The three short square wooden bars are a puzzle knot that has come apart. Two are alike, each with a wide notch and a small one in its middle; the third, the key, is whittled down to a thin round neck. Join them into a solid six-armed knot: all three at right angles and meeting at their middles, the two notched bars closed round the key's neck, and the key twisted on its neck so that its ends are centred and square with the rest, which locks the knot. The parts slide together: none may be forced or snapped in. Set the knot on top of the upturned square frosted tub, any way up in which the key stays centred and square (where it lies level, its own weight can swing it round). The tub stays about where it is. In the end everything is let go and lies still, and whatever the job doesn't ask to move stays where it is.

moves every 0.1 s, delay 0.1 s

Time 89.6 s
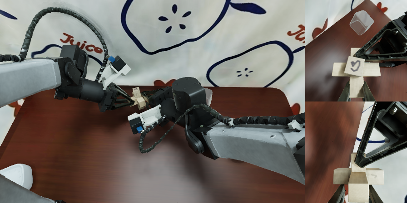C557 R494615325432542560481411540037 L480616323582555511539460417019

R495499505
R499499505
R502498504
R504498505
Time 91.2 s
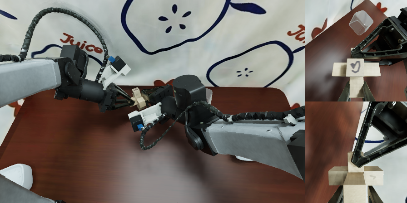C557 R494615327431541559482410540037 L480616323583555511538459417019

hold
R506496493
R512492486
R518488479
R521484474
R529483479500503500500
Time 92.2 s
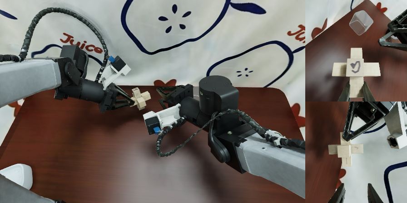C557 R507604321435537566485408537037 L480616323583555511538459417019

R542498495495511498500
R545495496496511499500 L511498502503500501490
R544495496496511499500 L523496504505500502490
R543497495495511499500 L532494506508499503490
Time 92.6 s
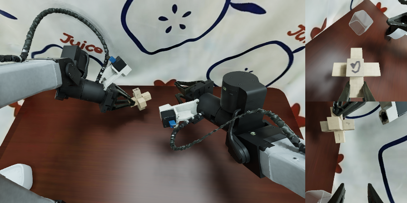C557 R519600323443537574490408539037 L481617322583555510538459417019

R542498495495511499500 L533489511511498505490
R541496495495511499500 L530484516513496506490
R541494496496511500500 L529483520514495506490
R540491497497510500500 L529484520513495506490
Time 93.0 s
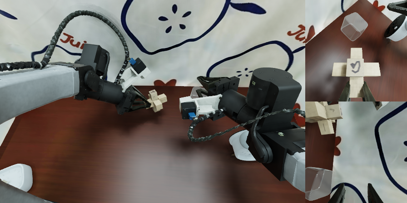C557 R532597324453539580494409541037 L492617321582556509535463414019

R540487499498510500500 L530484521514494505490
R539484500499510500500 L530482522514494505490
R539484500499510500500 L531480524516494504490
R539484499498510500500 L532478526516494504490
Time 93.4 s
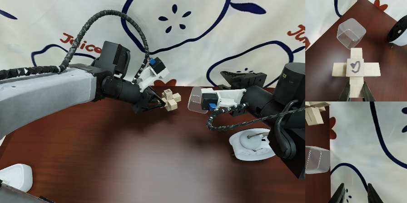C557 R548593325466540585501409542037 L504616322579560513536471411019

R538485499498510501500 L532477527516494504490
R538484499499510501500 L533479528516494504490
R537485499499510501500 L532483527515494504490
R537485499499510500500 L532486526514493505490
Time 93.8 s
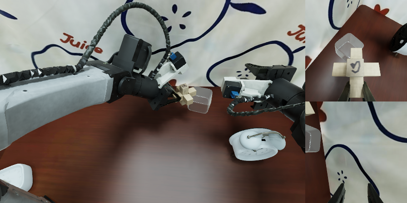C557 R562588326478540589507410542037 L515612325577561519536482409019

R536485500499510500500 L531486525514493504490
R532489500498509501500 L528485525514493503490
R527494500497508501500 L523485525514494502490
R521497500497506502500 L519486524513494502490
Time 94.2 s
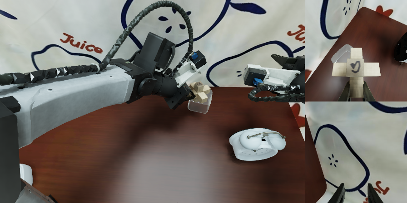C557 R574583327489538592511409540037 L525611327574563523537491408019

R517497499497505502500 L516485523512494501490
R511499498498503501500 L512485520510494500490
R504500498 L508489519509494499490
R499502497 L505493519508495499490
